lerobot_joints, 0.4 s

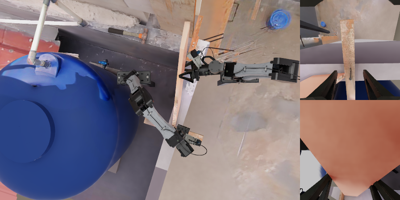R joints 83 55 11 36 -10 53, 9 15 179, -5 99 -14, 59 -8 -81, 78. L joints -140 123 100 -59 -5 -32, -333 11 69, -5 -16 -99, -95 31 0, 62. Camera -122 -3 1400, -1 15 -99, 0 -99 -15
{"right_j1.pos": 83.3, "right_j2.pos": 55.4, "right_j3.pos": 10.9, "right_j4.pos": 36.0, "right_j5.pos": -9.7, "right_j6.pos": 53.1, "right_grip.pos": 85, "left_j1.pos": -140.2, "left_j2.pos": 122.8, "left_j3.pos": 100.4, "left_j4.pos": -59.2, "left_j5.pos": -5.2, "left_j6.pos": -31.5, "left_grip.pos": 67}

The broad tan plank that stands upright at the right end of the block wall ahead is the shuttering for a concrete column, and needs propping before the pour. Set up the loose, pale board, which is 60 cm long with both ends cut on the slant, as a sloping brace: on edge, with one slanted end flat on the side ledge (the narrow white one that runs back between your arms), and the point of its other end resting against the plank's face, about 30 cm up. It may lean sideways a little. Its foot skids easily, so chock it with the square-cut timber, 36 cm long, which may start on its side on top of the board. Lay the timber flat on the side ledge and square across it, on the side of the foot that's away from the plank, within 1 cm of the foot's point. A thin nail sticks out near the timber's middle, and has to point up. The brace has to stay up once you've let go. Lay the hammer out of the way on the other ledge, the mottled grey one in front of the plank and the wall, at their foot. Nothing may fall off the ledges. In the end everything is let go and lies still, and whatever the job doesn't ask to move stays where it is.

{"right_j1.pos": 83.3, "right_j2.pos": 55.4, "right_j3.pos": 10.9, "right_j4.pos": 36.0, "right_j5.pos": -9.7, "right_j6.pos": 53.1, "right_grip.pos": 40, "left_j1.pos": -141.9, "left_j2.pos": 125.0, "left_j3.pos": 117.5, "left_j4.pos": -72.1, "left_j5.pos": -6.1, "left_j6.pos": -33.9, "left_grip.pos": 67}
